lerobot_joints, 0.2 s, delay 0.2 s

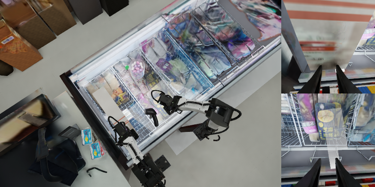R joints 29 102 52 -41 4 27, 247 -108 409, 2 -7 -100, 4 -100 7, 35. L joints 2 97 47 -41 4 -1, 250 224 410, -2 -8 -100, 4 -100 8, 34. Camera 229 166 1620, 18 -14 -97, -60 -80 0
{"right_j1.pos": 28.5, "right_j2.pos": 101.7, "right_j3.pos": 52.2, "right_j4.pos": -41.3, "right_j5.pos": 4.0, "right_j6.pos": 26.6, "right_grip.pos": 37, "left_j1.pos": 1.6, "left_j2.pos": 97.1, "left_j3.pos": 46.9, "left_j4.pos": -41.2, "left_j5.pos": 4.4, "left_j6.pos": -0.8, "left_grip.pos": 36}

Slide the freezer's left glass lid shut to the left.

{"right_j1.pos": 33.9, "right_j2.pos": 108.3, "right_j3.pos": 53.7, "right_j4.pos": -35.5, "right_j5.pos": 1.1, "right_j6.pos": 34.1, "right_grip.pos": 37, "left_j1.pos": 7.7, "left_j2.pos": 100.3, "left_j3.pos": 43.1, "left_j4.pos": -33.0, "left_j5.pos": -0.2, "left_j6.pos": 8.1, "left_grip.pos": 37}
